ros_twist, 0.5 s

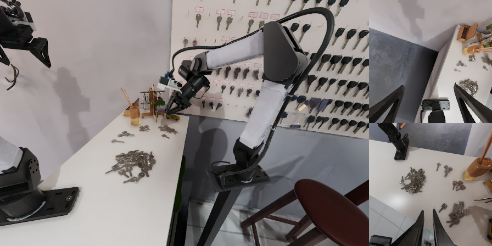R 234 -66 155, -13 69 -71, 99 3 -14, 14. L 267 351 307, 45 0 -89, -1 -100 0, 92. Camera -261 11 415, 81 -25 -52, -23 -97 11

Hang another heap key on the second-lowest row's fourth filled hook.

right_twist: {linear: {x: -0.056, y: 0.176, z: -0.175}, angular: {x: -0.06, y: 0.03, z: 0.58}}
right_gripper: {position: 0.014}
left_twist: {linear: {x: 0.000, y: 0.000, z: 0.000}, angular: {x: 0.00, y: 0.00, z: 0.00}}
left_gripper: {position: 0.092}
